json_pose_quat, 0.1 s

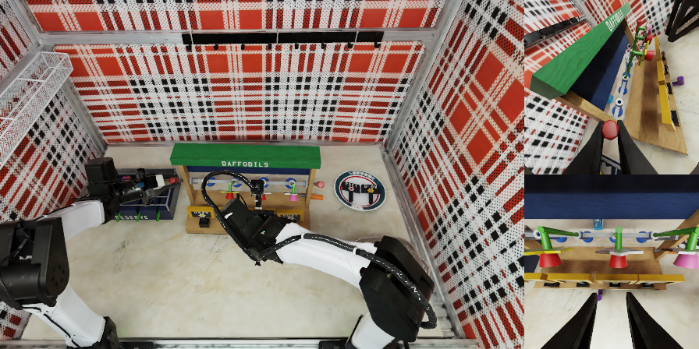R 315 -56 166, 77 -3 -64, -3 -100 0, 39. L 415 190 195, 46 -86 -22, -76 -26 -60, 19. Camera -130 -72 877, 64 1 -77, 0 -100 -1
{"right": {"position": [0.315, -0.056, 0.166], "rotation": [0.008, 0.905, -0.015, 0.426], "gripper": 0.039}, "left": {"position": [0.415, 0.190, 0.195], "rotation": [0.130, 0.502, -0.596, 0.613], "gripper": 0.019}}

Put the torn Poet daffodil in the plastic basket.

{"right": {"position": [0.317, -0.063, 0.176], "rotation": [0.012, 0.895, -0.023, 0.445], "gripper": 0.040}, "left": {"gripper": 0.000}}
